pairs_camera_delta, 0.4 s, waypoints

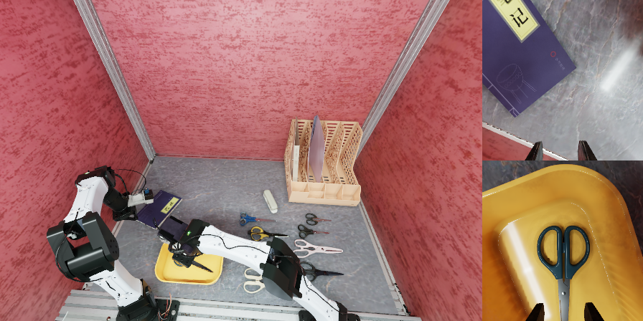R -201 343 742, -30 57 77, 39 -66 64, 30. L -427 219 806, 16 64 75, 45 63 -63, 29. Camera 862, 0 -69 -72

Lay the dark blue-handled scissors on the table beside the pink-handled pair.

R: position x=+20 y=+35 z=+24 rotation rx=-6.0 ry=+8.2 rz=-8.0 grip=-1 | L: position x=+1 y=+0 z=+0 rotation rx=+0.3 ry=-0.3 rz=-0.3 grip=+1
